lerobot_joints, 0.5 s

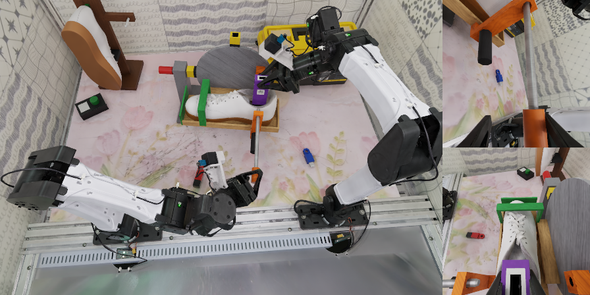R joints 12 85 84 -60 -51 -54, 302 -109 281, 14 83 -54, 98 -18 -1, 24. L joints -100 75 37 13 -51 -80, 67 -55 193, 65 -71 -28, -18 -51 84, 55. Camera -192 26 833, 48 -2 -88, -7 -100 -2
{"right_j1.pos": 11.9, "right_j2.pos": 85.1, "right_j3.pos": 84.1, "right_j4.pos": -59.5, "right_j5.pos": -51.1, "right_j6.pos": -53.9, "right_grip.pos": 27, "left_j1.pos": -100.2, "left_j2.pos": 75.3, "left_j3.pos": 36.7, "left_j4.pos": 13.3, "left_j5.pos": -50.6, "left_j6.pos": -80.5, "left_grip.pos": 61}

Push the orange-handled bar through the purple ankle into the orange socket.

{"right_j1.pos": 12.2, "right_j2.pos": 83.0, "right_j3.pos": 77.8, "right_j4.pos": -53.7, "right_j5.pos": -51.8, "right_j6.pos": -53.1, "right_grip.pos": 0, "left_j1.pos": -100.2, "left_j2.pos": 75.4, "left_j3.pos": 37.8, "left_j4.pos": 15.9, "left_j5.pos": -49.0, "left_j6.pos": -80.0, "left_grip.pos": 60}
